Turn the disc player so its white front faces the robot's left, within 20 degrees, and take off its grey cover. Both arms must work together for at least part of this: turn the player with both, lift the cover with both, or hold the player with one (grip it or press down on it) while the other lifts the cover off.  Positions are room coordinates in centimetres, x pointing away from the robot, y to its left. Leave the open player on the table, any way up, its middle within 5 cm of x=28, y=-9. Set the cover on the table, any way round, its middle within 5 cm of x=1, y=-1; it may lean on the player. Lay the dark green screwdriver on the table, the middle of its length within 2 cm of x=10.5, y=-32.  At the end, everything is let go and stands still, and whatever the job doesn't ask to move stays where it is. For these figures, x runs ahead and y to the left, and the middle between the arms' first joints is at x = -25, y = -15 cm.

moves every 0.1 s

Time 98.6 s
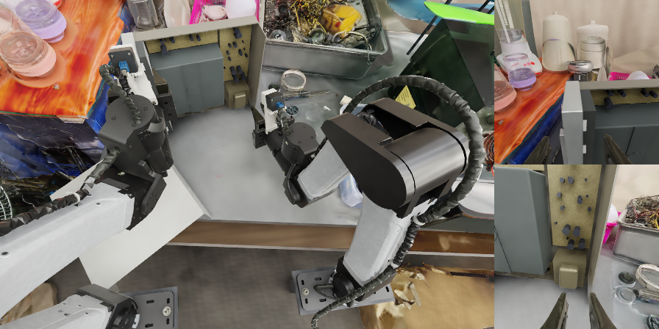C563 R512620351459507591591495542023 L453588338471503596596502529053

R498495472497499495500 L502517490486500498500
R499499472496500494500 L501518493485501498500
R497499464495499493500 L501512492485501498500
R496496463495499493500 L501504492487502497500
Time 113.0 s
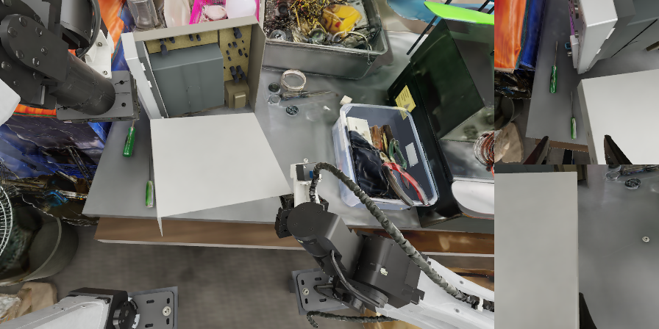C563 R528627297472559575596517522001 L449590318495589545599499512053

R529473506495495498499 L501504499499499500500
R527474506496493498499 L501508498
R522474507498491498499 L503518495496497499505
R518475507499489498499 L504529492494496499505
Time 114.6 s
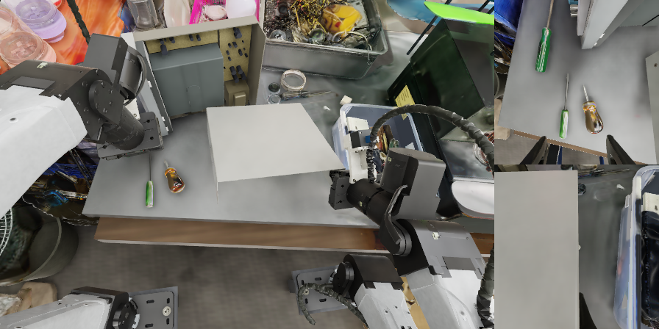C563 R554621306483569570598508516001 L452614313493595530596498527057

R492483503504494503499 L503518491495498500500
R492483503504495503499 L503517490495498500500
R492483503503495503499 L503517490495498500500
R492483502503495503499 L503515491495498500500
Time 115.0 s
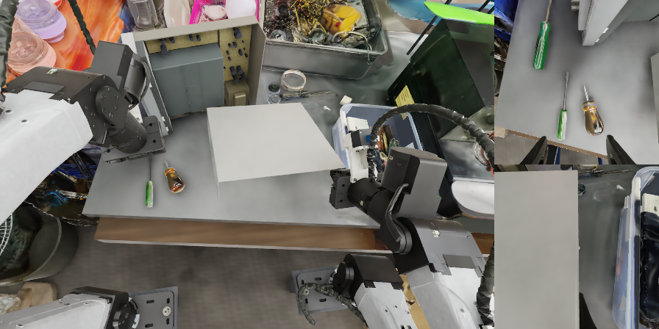C563 R554621306483570570598508516001 L452617313493596529596498528057

R492483502504495503499 L503513491496499500500
R491484501504495503499 L502510492496499500500
R491484501504495504499 L502509491496500500500
R491484501504495504499 L502509491496500501500
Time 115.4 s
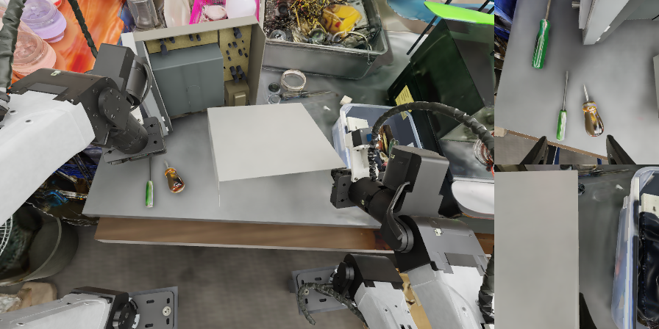C563 R555620306483570569598508516001 L452617312493596528596498529057

R491486502504495503499 L502509491496500501500
R491488503504495503499 L502508492497500501500
R492489504505496502499 L500505495
R495489505505497501499 L499502497
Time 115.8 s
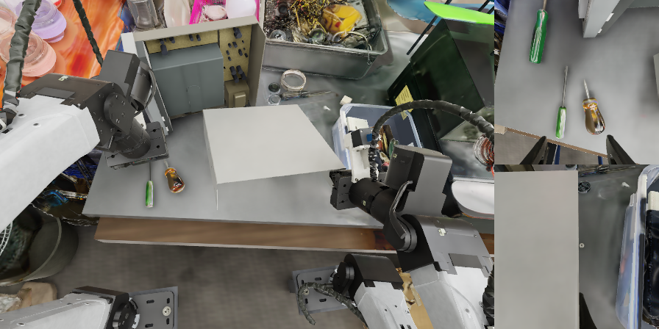C563 R553620305479571568598511518001 L453619311493596526596499529057

R497490506505498501499
R499491506505499500499
R500493506504500500499
R501494505504500499499
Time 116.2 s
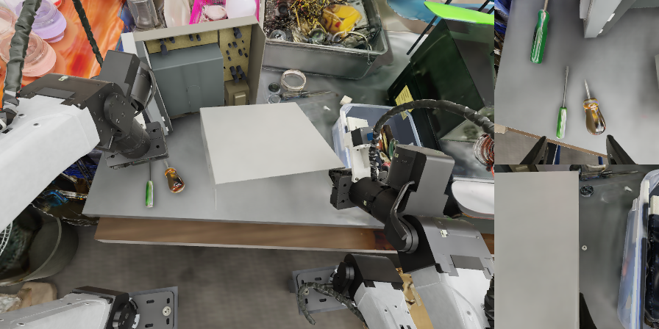C563 R552618306478569569597512520001 L453619311492596526596500529057

R501495505503501499499
R501496504
R501497503
R502499502
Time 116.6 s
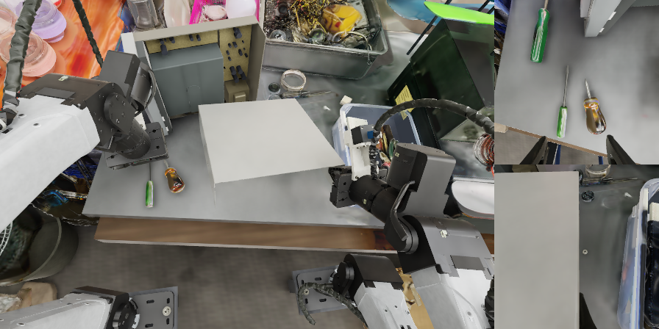C563 R552617306477568570597511521001 L453619311492596525596500529057

R503500501
R503501500
R503501500
R503501500
